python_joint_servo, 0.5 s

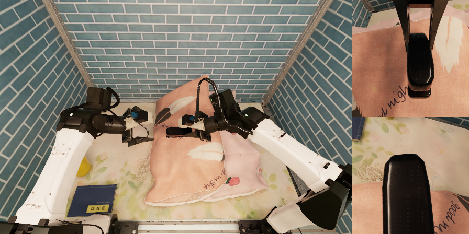R joints 35 92 89 -43 -34 -52, 296 15 293, 15 79 -59, 95 4 30, 33. L joints -5 78 86 -66 54 74, 276 143 343, 25 -83 -49, -94 -8 -34, 78. Camera -57 59 801, 64 -1 -77, -1 -100 1
right.servo_j([0.612, 1.607, 1.559, -0.757, -0.597, -0.913])
right.gripper.move(0.033)
left.servo_j([-0.093, 1.354, 1.508, -1.151, 0.943, 1.298])
left.gripper.move(0.078)

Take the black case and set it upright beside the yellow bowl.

right.servo_j([0.610, 1.602, 1.567, -0.732, -0.604, -0.925])
right.gripper.move(0.000)
left.servo_j([-0.272, 1.319, 1.341, -0.807, 0.862, 1.055])
